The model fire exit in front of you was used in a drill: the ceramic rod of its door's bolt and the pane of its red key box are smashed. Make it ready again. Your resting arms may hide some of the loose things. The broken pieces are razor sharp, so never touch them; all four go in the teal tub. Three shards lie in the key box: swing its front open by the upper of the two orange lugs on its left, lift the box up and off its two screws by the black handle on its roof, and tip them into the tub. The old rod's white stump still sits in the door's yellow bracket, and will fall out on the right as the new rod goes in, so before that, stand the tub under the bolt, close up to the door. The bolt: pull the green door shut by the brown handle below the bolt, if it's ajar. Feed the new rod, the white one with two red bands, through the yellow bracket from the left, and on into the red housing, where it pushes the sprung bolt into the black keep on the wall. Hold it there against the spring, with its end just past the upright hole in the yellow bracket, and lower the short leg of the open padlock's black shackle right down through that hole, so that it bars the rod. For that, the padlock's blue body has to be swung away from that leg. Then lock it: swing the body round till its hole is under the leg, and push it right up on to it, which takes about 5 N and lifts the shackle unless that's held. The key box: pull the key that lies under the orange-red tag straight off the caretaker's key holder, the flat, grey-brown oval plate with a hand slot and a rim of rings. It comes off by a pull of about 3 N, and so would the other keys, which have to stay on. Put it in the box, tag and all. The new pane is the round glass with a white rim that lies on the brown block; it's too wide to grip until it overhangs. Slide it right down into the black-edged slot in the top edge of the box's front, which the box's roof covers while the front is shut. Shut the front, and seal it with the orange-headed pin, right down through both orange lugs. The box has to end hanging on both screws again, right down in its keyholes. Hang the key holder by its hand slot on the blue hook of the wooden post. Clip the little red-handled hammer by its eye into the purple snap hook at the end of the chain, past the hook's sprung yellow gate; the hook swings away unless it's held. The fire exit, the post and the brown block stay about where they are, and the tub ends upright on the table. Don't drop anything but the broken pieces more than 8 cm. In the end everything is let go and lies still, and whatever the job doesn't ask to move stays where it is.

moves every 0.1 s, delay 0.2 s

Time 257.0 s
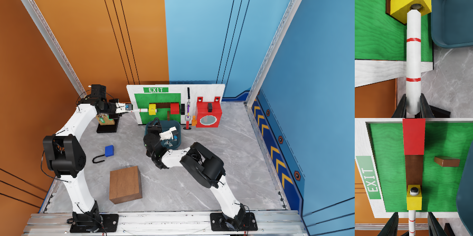C550 R470676393505500600500600500040 L427675411547572551500557418018

L500504500
L500503501
L500503501
L501503501
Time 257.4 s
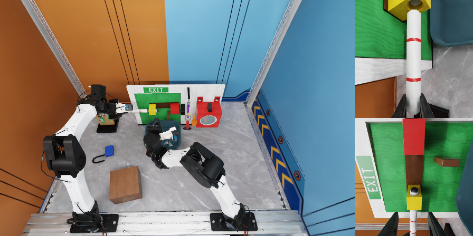C550 R470676393505500600500600500040 L427676410547573550500557418018

L501502500
L500502501
L500502501
L500502501
L501502500
L501502500
L501502500
L503502500
L506501500
L508501499
L510501499
L508501500
L507501500
L506501500
L504501500
L504501500
L504501500
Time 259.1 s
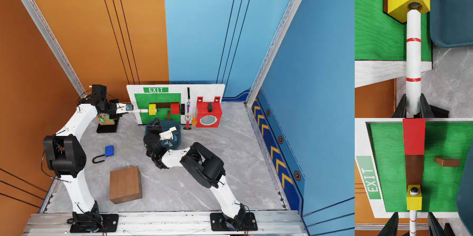C550 R470676393505500600500600500040 L428676410547573550500557418018

L502501500
hold
hold
hold
